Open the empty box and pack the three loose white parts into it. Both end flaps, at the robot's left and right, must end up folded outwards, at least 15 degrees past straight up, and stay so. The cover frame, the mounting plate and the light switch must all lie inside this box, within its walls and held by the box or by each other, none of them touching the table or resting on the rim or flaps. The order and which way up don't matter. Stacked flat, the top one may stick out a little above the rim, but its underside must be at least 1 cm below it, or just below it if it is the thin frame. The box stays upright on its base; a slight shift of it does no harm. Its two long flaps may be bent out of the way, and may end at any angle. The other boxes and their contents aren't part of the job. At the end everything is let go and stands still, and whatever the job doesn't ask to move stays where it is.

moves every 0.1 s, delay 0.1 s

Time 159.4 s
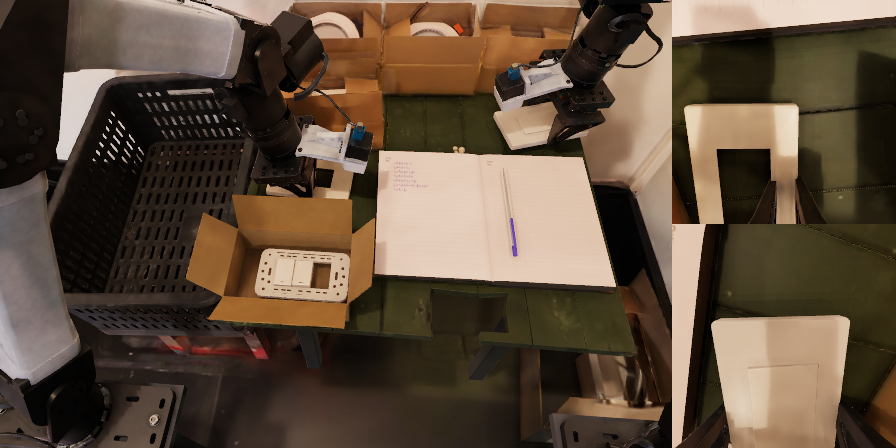C557 R573634373483598503481493598072 L486637346525597495483500402015

R500445500 L499449490
R497434496501501500490 L499427490
R493433486499502501490 L499414491
R481445461497505501490 L496420479
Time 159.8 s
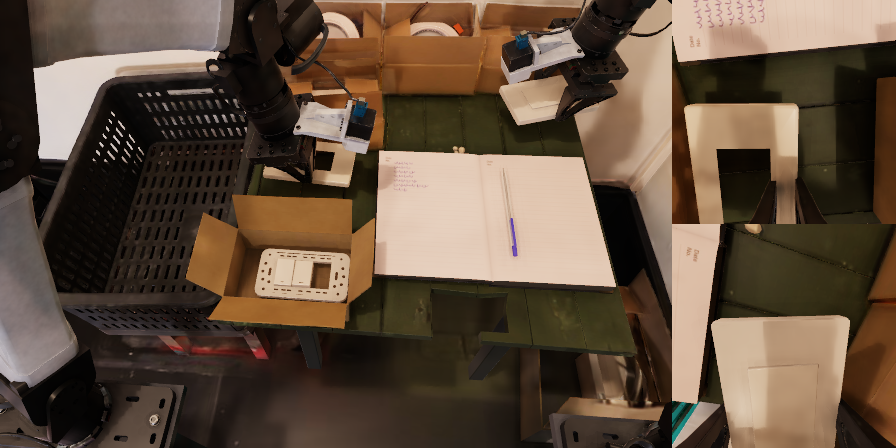C557 R572621375483598505482492598072 L487620347526596497482502402015

R471448444498509502490 L491433464497498502490
R463449432500512503490 L487458438495496504490
R459449437505514503490 L488474423495494503490
R460455444507515503490 L487486415496493503490
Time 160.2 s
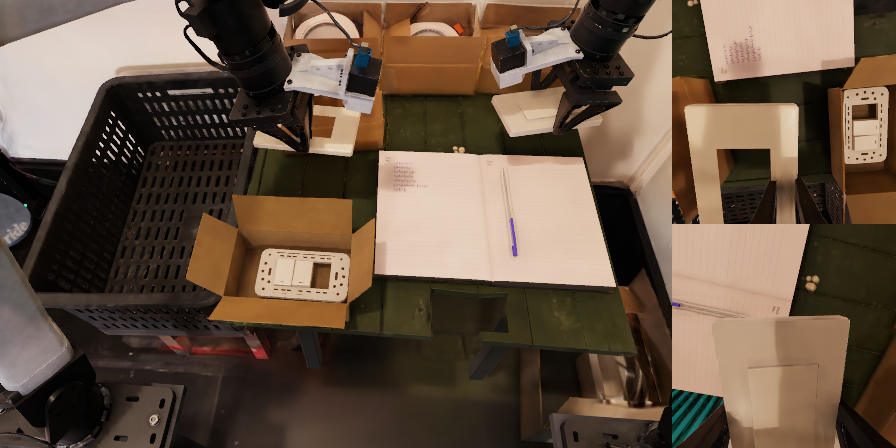C557 R561610354482598499489499599072 L487604334527596497481502402015

R462462448506517504490 L486491416498491503490
R468468456505516504490 L488502436499490503490
R473471463505515504490 L489512453501489502490
R482476476505513503490 L492526478502489502490
